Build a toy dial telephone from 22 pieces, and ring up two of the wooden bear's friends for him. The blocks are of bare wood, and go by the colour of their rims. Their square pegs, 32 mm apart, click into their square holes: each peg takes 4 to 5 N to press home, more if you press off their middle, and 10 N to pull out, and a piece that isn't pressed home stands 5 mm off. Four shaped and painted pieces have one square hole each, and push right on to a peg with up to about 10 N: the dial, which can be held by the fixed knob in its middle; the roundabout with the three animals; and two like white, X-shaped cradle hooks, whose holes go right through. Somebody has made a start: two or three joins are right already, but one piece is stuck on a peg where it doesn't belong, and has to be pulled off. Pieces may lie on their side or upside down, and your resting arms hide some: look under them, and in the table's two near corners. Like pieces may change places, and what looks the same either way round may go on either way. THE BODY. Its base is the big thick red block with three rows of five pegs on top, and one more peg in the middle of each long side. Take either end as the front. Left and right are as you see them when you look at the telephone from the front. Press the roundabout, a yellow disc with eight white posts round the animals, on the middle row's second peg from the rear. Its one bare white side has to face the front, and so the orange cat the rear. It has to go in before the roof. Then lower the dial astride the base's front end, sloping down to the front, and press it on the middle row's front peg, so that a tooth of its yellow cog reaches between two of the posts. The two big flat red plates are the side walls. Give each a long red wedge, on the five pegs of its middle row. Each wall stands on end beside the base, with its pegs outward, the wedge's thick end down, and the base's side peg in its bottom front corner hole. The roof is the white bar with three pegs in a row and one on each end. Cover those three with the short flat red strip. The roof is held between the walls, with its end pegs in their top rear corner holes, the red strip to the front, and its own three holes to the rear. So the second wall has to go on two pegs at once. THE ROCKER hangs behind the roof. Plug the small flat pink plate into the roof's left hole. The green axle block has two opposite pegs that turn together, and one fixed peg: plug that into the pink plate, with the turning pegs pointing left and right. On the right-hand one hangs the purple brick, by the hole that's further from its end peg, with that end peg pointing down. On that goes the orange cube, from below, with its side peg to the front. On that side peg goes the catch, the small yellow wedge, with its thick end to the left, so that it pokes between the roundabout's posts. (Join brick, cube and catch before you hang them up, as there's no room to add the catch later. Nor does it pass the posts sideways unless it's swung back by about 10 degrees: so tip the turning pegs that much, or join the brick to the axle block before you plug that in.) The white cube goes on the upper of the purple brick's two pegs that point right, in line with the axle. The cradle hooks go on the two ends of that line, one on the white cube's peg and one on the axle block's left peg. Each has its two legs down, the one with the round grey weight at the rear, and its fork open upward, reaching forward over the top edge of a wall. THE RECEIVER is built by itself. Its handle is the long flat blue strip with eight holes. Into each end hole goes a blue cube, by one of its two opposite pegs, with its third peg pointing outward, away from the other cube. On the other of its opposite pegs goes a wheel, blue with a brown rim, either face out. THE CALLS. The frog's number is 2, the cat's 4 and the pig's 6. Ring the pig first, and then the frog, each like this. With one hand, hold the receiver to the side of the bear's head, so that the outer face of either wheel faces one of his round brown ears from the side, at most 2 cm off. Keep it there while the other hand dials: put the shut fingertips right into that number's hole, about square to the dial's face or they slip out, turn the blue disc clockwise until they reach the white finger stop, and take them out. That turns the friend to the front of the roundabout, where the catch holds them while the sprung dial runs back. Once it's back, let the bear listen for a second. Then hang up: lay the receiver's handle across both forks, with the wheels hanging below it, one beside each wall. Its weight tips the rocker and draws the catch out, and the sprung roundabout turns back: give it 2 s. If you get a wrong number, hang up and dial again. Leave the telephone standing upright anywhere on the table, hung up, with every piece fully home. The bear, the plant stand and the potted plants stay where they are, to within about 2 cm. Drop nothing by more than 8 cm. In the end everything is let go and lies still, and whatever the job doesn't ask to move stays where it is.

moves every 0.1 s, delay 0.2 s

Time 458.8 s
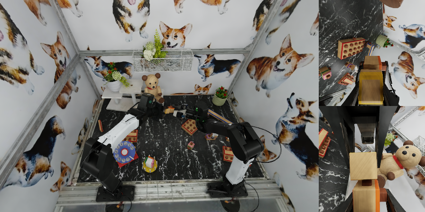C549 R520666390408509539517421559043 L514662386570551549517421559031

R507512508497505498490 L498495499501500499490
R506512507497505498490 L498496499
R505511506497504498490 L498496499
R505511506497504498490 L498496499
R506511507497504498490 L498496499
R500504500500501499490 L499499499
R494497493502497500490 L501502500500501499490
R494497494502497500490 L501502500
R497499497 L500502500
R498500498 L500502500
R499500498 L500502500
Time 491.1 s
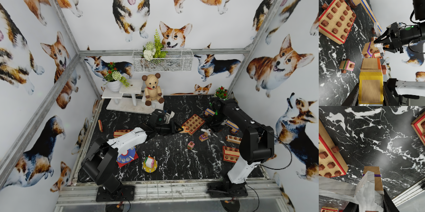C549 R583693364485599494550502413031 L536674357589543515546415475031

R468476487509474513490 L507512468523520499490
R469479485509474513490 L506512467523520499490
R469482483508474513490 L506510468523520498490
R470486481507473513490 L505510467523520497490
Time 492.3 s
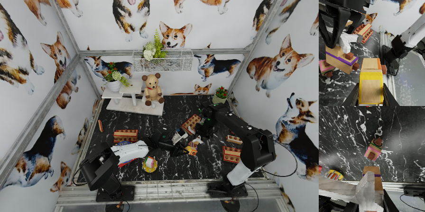C549 R559690351465592481591529470031 L542682327592538488508453412031

R490486491506496507490 L497508482512511496490
R491485490506498506490 L497508482511511497490
R492485493505499506490 L496507486508508498490
R493486496505499505490 L496509490507508498490
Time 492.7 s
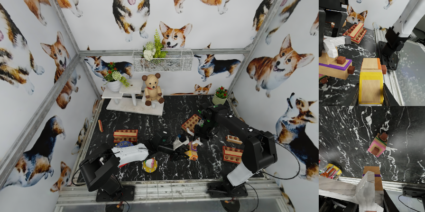C549 R558690348463591480592532477031 L542683321592536484497466406031

R493488498504499505490 L496511493506507498490
R493489498504499505490 L497512497504506499490
R493489498504499505490 L497514500502505500490
R493489498504499505490 L497516502500504501490
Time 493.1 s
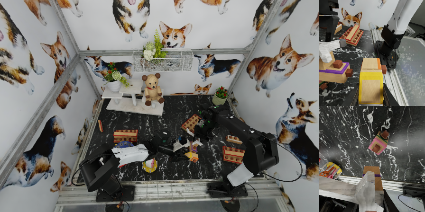C549 R557689348463591481592533477031 L542683320592535481491473404031

R493489498504500505490 L497516502499503502490
R493489498504499505490 L498512502
R494490498504500504490 L498510501
R495491499504500504490 L498509501
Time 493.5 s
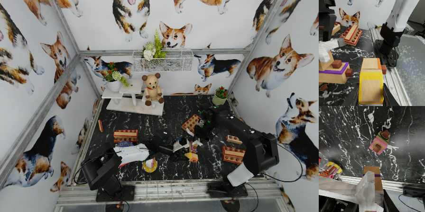C549 R557689348462591481591534478031 L542684320591535479488475404031

R496492499503500503490 L498509501
R496492499503500503490 L498509501
R496492499503500503490 L498510501
R496492499503500503490 L498510501
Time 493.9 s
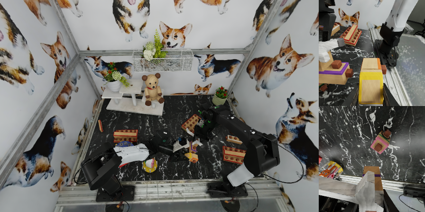C549 R557688347462590481591534478031 L542684320591535479487476404031

R496492499503500503490 L499508501
R496492499503500503490 L499507500
R496492499503500503490 L499506500
R496493500503500503490 L499506500
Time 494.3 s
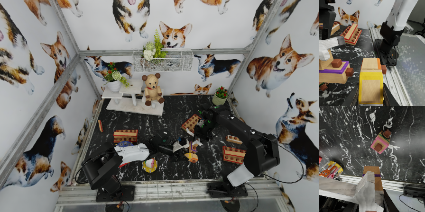C549 R557688347462590481591534478031 L542685320591535478487475404031

R497496500 L499506500
R498499501 L499506500
L499506500
L499506501
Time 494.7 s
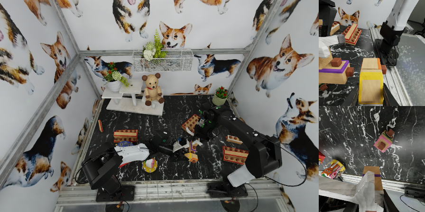C549 R556686347459590484591537480031 L542685320591535478487475404031

L499504501
hold
hold
hold
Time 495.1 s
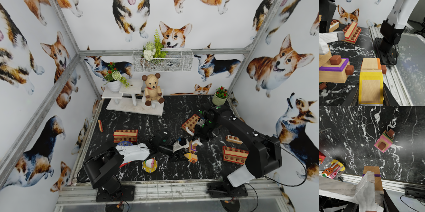C549 R556686347459590484590537480031 L542687320591536478486474404031

L500501504500501500490
L500503511502503500490
L500503515502504500490
L500503510501504500490
